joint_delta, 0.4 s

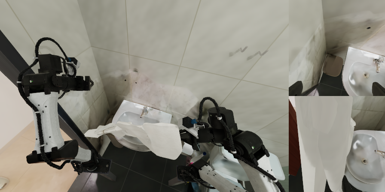R joints 30 48 78 -74 -43 -32, 85 -126 352, 11 86 -50, 99 -14 -2, 9. L joints 15 82 121 -85 15 7, 301 345 411, 72 -7 -69, -1 -100 9, 94. Camera -122 4 850, 64 3 -77, 8 -100 2

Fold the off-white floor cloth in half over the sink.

R500500500500500502491
